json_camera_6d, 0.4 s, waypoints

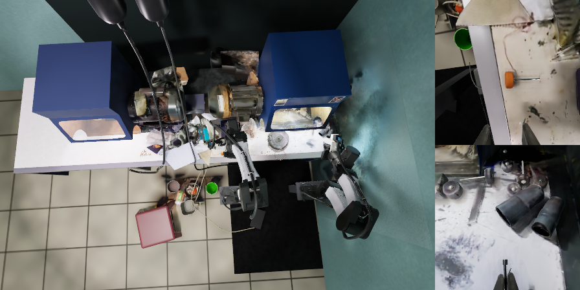R 594 2 1166, -2 -56 83, 100 -4 -1, 2. L 52 34 1109, -18 24 95, 10 -96 26, 25. Camera 1190, 0 -18 -98
{"right": {"position": [0.594, 0.002, 1.166], "rotation": [-0.033, -0.825, -0.564, 0.999, -0.036, -0.006], "gripper": 0.002}, "left": {"position": [0.052, 0.034, 1.109], "rotation": [-0.979, -0.140, -0.145, 0.098, -0.960, 0.263], "gripper": 0.025}}

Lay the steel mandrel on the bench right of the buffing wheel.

{"right": {"position": [0.592, 0.010, 1.186], "rotation": [-0.041, -0.841, -0.540, 0.998, -0.060, 0.017], "gripper": 0.000}, "left": {"position": [0.052, 0.035, 1.109], "rotation": [-0.979, -0.140, -0.145, 0.098, -0.959, 0.264], "gripper": 0.025}}
